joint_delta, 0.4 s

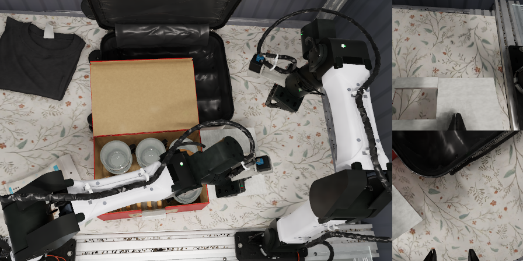R joints -1 101 102 -85 -12 -60, 340 -282 213, 13 22 -97, 86 -51 0, 29. L joints -69 113 82 -9 15 10, 160 -217 143, 4 -78 -62, -100 -6 2, 0. Camera 1 7 886, 35 -13 -93, -4 -99 12

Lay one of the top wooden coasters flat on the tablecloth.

R500500500500500500501 L516373410479497505500
